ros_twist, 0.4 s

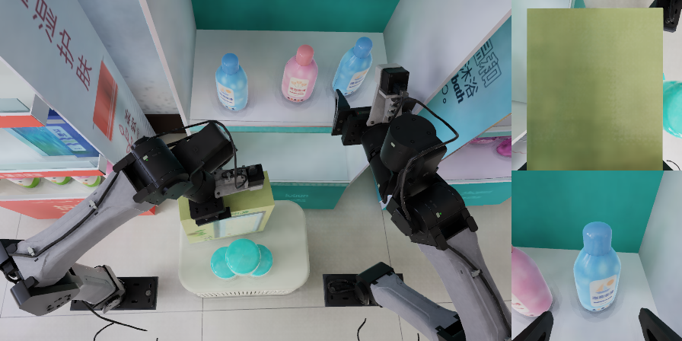R 325 -219 427, 97 9 -24, 10 -100 1, 82. L 176 36 266, 2 -34 -94, -98 -19 5, 69. Camera -11 -11 955, 34 -3 -94, -1 -100 3

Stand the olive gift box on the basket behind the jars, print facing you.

right_twist: {linear: {x: 0.000, y: 0.000, z: 0.000}, angular: {x: 0.00, y: 0.00, z: 0.00}}
right_gripper: {position: 0.081}
left_twist: {linear: {x: -0.002, y: -0.066, z: -0.073}, angular: {x: 0.01, y: -0.02, z: -0.28}}
left_gripper: {position: 0.052}
